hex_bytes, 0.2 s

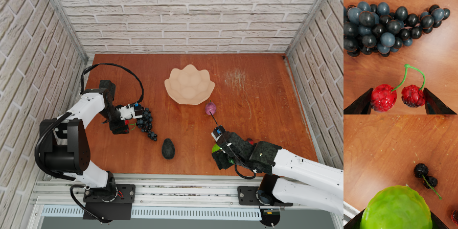R 179 780 278, -24 88 42, 86 -1 50, 70. L -222 793 411, 24 97 6, 27 -1 -96, 65. Camera 862, -2 86 50, 100 2 0

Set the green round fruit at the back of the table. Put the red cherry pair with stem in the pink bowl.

8508347FC80A8057F34648407EE7F37FF7FE7F5550
